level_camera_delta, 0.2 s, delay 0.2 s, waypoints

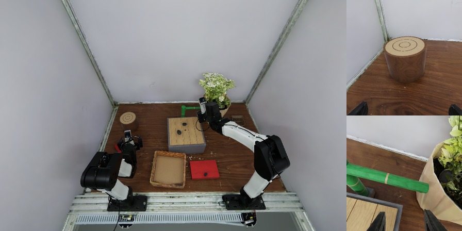R 180 676 602, -14 52 84, 95 -16 26, 49. L -281 765 467, -27 21 94, 96 9 25, 94. Camera 873, -1 76 65, 100 1 0

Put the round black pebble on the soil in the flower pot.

R410520410460495503500 L500500500
